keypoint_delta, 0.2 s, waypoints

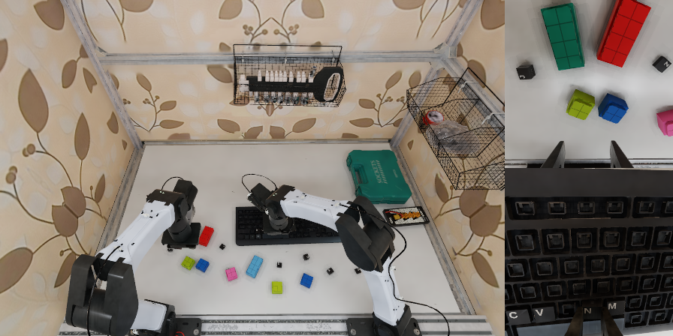R 85 878 431, 10 98 17, 99 -10 1, 14. L -209 801 341, 0 100 -2, 100 0 -1, 36. Camera 905, -1 78 63, 100 1 0

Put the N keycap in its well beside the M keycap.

R511500512483501476471508477 L500500500496499501505500501
